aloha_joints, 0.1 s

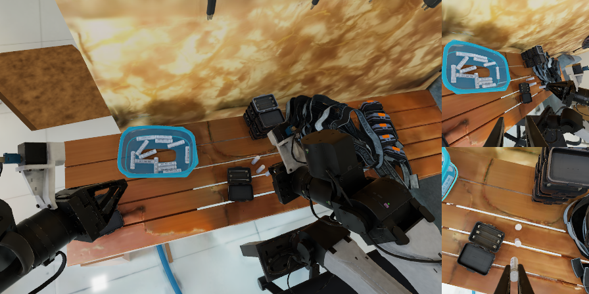R joints 11 36 30 -52 2 1, 183 -279 103, 52 8 -85, 15 -99 1, 9. L joints -46 59 35 -5 11 -47, 216 41 190, 46 -75 -47, -32 -63 71, 24. Camera 89 -30 615, 32 -26 -91, -32 -93 16
[-0.798, 1.031, 0.616, -0.082, 0.196, -0.826, 0.26, 0.195, 0.626, 0.520, -0.908, 0.031, 0.024, 0.10]

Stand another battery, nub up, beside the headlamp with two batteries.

[-0.805, 1.029, 0.607, -0.058, 0.187, -0.821, 0.27, 0.196, 0.623, 0.518, -0.929, 0.031, 0.032, 0.04]
